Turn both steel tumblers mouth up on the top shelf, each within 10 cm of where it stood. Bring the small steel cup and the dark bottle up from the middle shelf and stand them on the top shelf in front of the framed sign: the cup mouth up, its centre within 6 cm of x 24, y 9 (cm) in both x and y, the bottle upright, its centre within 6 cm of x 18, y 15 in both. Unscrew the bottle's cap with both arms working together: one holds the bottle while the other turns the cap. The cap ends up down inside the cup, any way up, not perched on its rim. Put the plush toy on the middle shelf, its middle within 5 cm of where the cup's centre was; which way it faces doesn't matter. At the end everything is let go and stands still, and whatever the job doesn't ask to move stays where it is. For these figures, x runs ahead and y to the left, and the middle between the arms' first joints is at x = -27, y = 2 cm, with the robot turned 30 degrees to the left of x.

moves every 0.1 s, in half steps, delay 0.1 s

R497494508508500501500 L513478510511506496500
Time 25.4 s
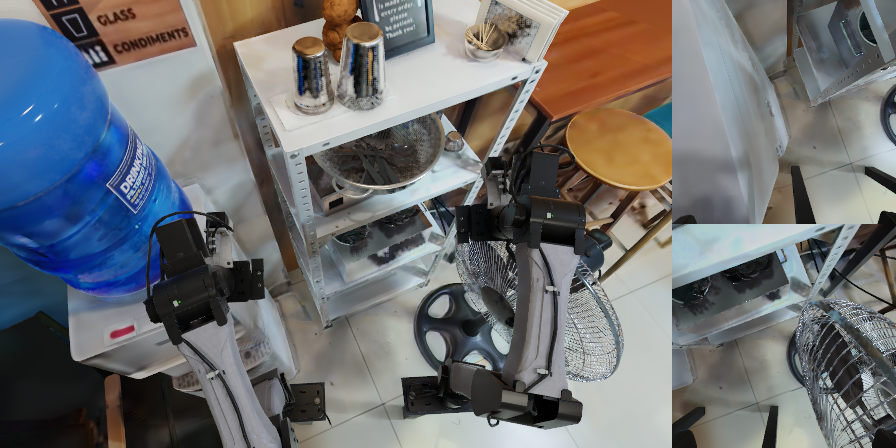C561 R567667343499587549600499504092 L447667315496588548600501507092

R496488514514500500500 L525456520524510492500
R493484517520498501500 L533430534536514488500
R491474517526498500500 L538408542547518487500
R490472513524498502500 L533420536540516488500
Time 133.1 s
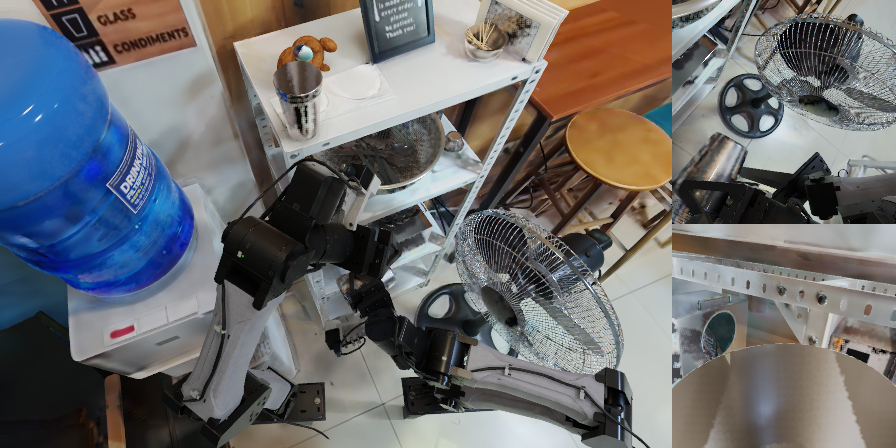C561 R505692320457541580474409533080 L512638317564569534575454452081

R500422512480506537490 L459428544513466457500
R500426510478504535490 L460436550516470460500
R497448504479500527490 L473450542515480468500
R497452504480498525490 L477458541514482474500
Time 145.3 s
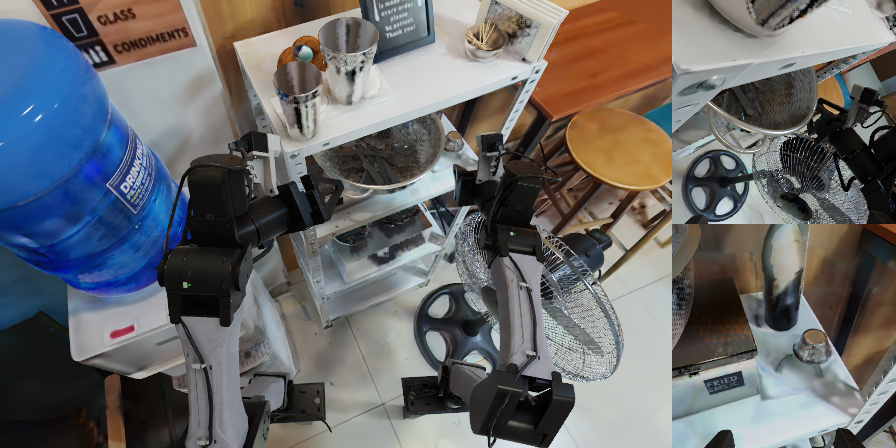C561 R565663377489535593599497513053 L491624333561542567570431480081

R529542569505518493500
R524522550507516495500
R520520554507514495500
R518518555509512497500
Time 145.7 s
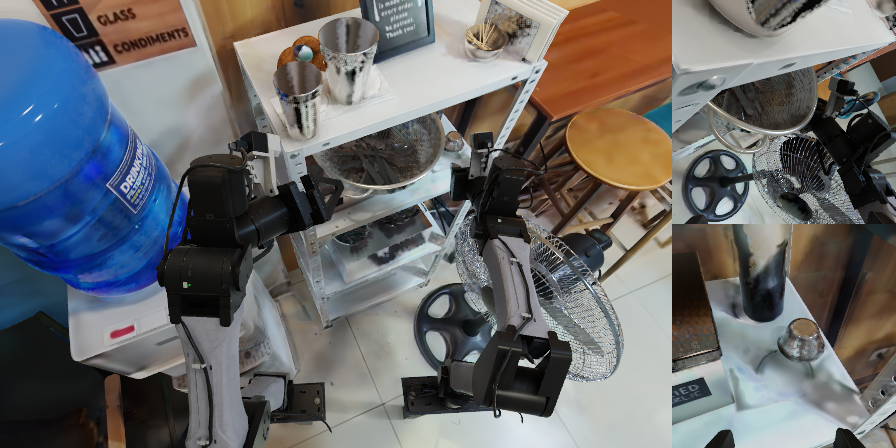C561 R567674386495538592600494507053 L491624333561542567570431480081

R516524563507510497500
R516518555506510499500
R513502547508508499500
R510484542512508500500
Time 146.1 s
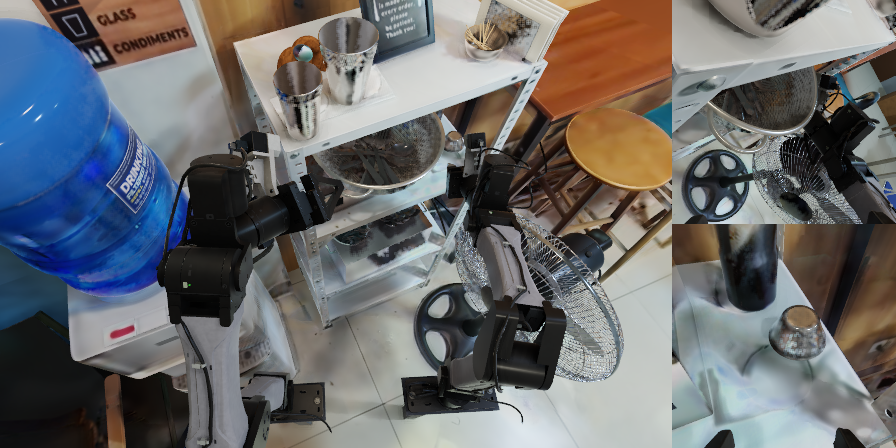C561 R568684393498542591600494506053 L491624333561542567570431480081

R508478540512506500500
R508478538512506500500
R509478534510506500500
R507478532510506500500
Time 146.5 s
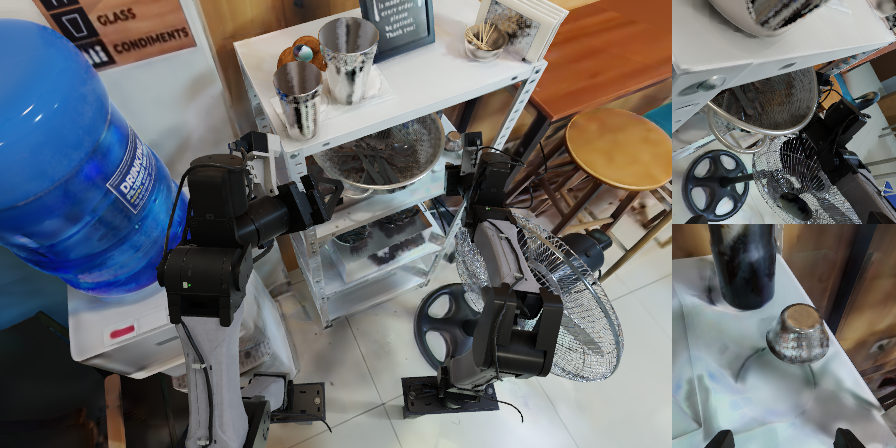C561 R568687397498543590600494505053 L491624333561542567570431480081

R507478532510506500500
R507478532510506500500
R507480530510506500500
R508476526510506500500
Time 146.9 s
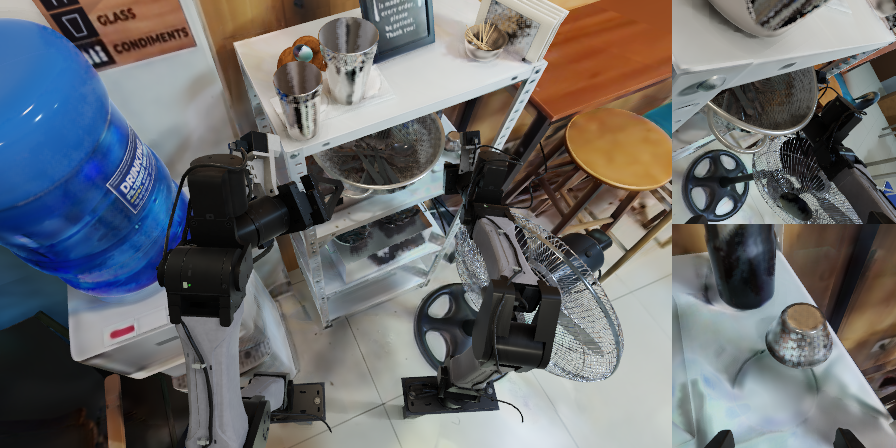C561 R568688399498543590600494506053 L491624333561542567570431480081

R507472521510506500500
R509468522510506500500
R507468519510506500500
R507470519510506500500
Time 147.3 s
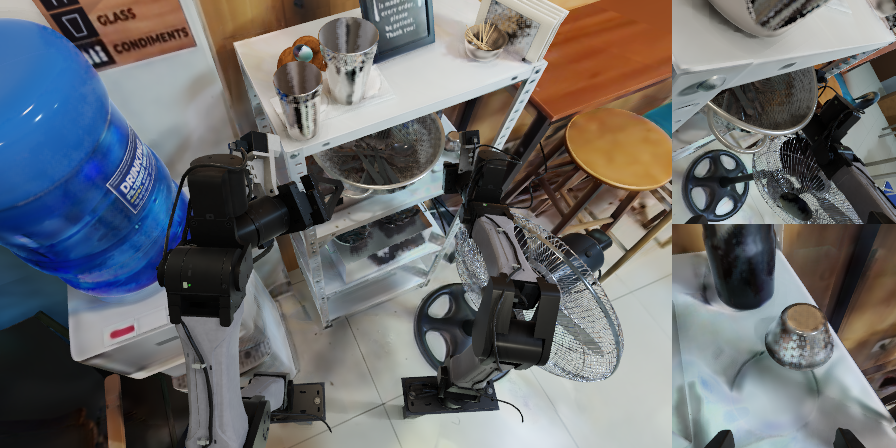C561 R568689399498543590600494506053 L491624333561542567570431480081

R507474517510506502500
R508476515508506501500
R507482509506504501500
R503490505
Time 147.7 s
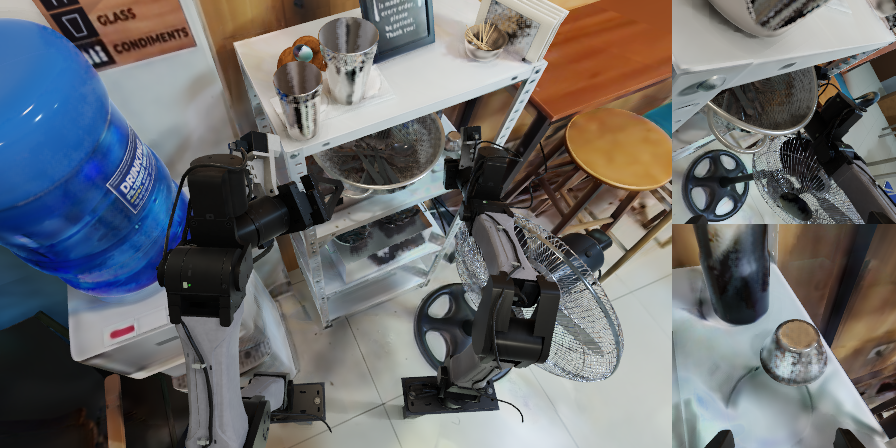C561 R569686401499540592600493504053 L491624333561542567570431480081

hold
hold
hold
hold
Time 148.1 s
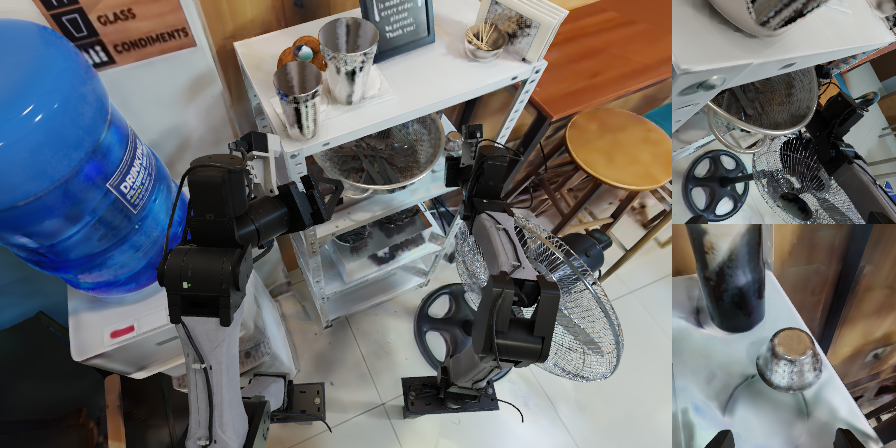C561 R569685402500539592600493503053 L491624333561542567570431480081

R505500509510508502500
R511498518522514501500
R513510522524518504500
R513532520519520507500
R514538529515520508500
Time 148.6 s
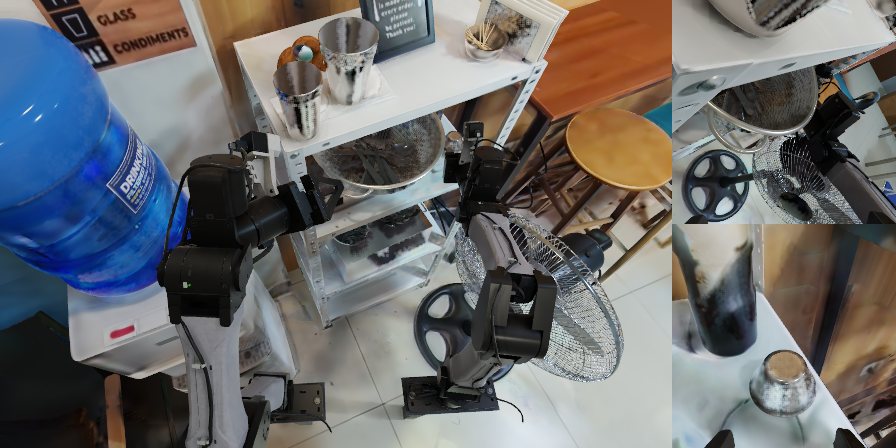C561 R570684405505530595600494496053 L491624333561542567570431480081

R515534535515520508500
R517528543511516506500
R516520549509514506500
R517504557506510503504
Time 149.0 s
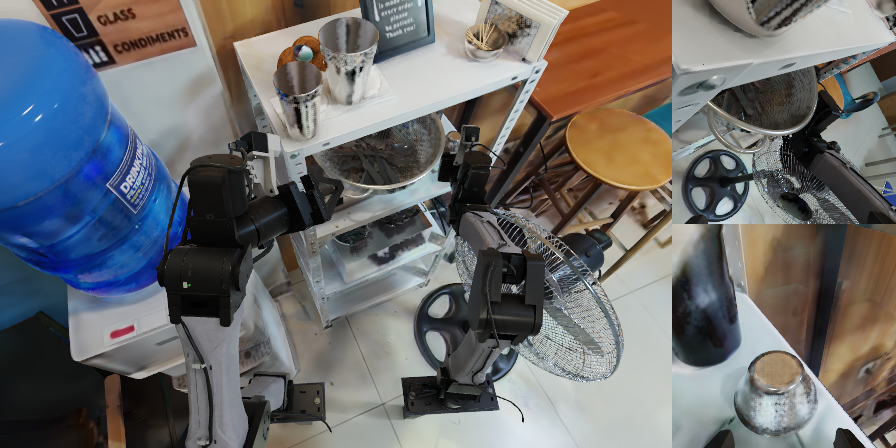C561 R572691411512526596599498488053 L491624333561542567570431480081

R512490563504506501500
R509488558498500500506
R506502550490498500500
R503522531484496499500
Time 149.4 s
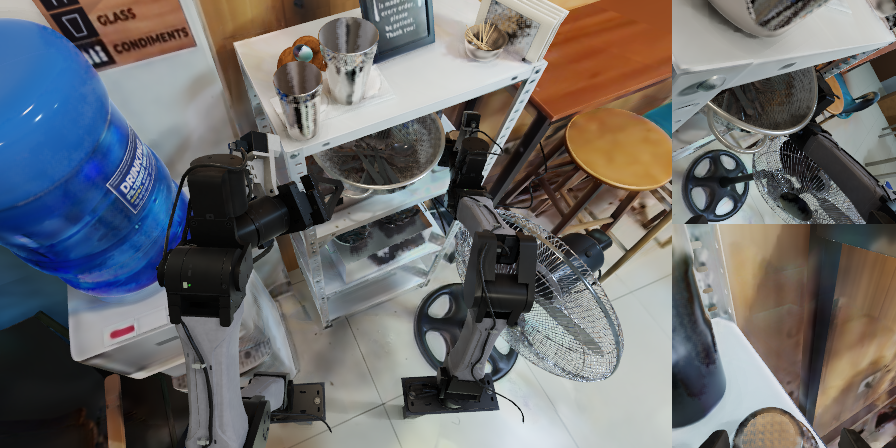C561 R573687422515521597599499485058 L491624333561542567570431480081

R498536514474492500500
R494542501467488501500
R491536491465484501500
R489534480465482503500
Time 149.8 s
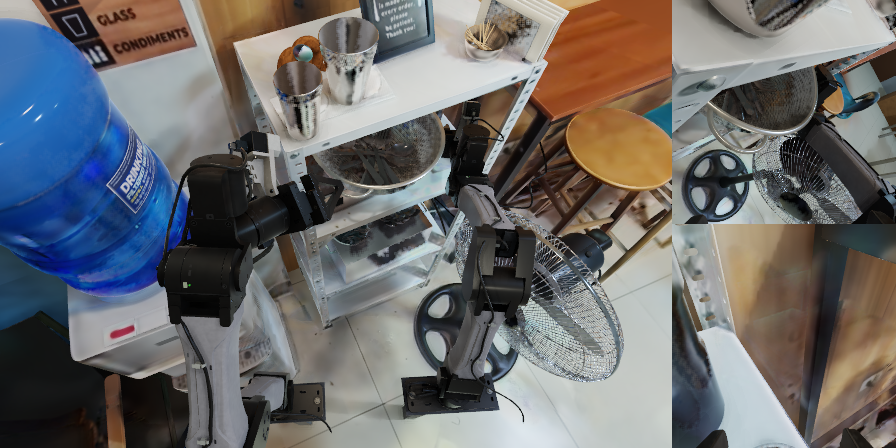C561 R573686427513526596599499487059 L491624333561542567570431480081

R491540478469484501500
R490536474471484502500
R492524472476484500500
R498512475482488499500
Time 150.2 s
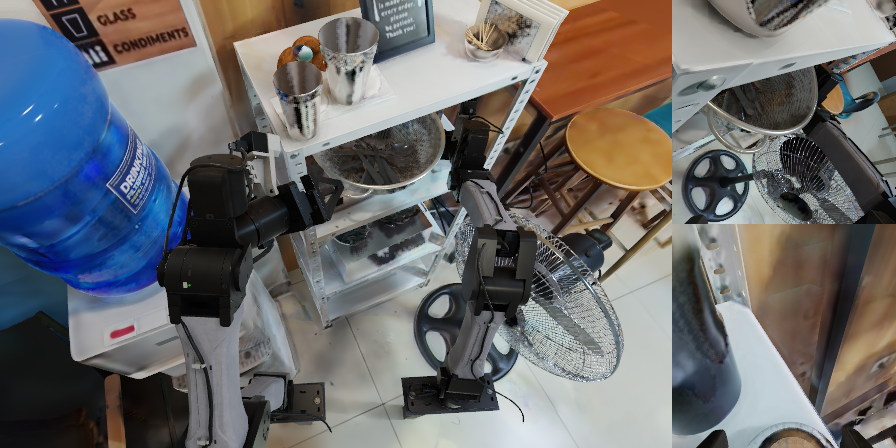C561 R571690426508536593600500492059 L491624333561542567570431480081

R503504484488490498500
R507500493492492499500
R508496499494492499500
R510500500494494499500
